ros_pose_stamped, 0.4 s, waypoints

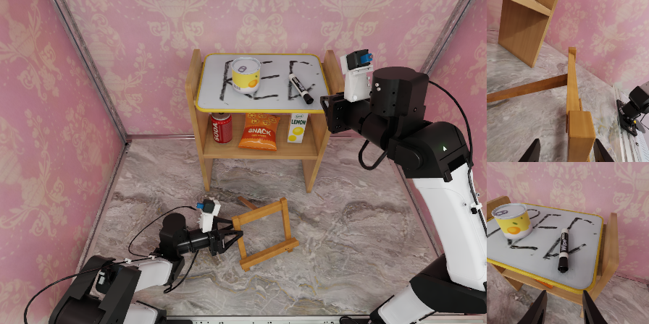R 374 -131 503, 91 28 -32, 30 -96 1, 36. L 244 84 139, 32 -94 -12, -81 -34 47, 51. Camera -113 62 882, 63 0 -77, 0 -100 0
right_pose: {position: {x: 0.3737, y: -0.1309, z: 0.5026}, orientation: {x: -0.801, y: -0.125, z: -0.579, w: 0.083}}
right_gripper: {position: 0.0358}
left_pose: {position: {x: 0.2436, y: 0.0840, z: 0.1393}, orientation: {x: 0.698, y: -0.274, z: 0.429, w: 0.504}}
left_gripper: {position: 0.0506}

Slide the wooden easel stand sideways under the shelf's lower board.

right_pose: {position: {x: 0.3737, y: -0.1309, z: 0.5026}, orientation: {x: -0.802, y: -0.126, z: -0.578, w: 0.083}}
left_pose: {position: {x: 0.2403, y: 0.0797, z: 0.1368}, orientation: {x: 0.691, y: -0.272, z: 0.440, w: 0.506}}
left_gripper: {position: 0.0504}
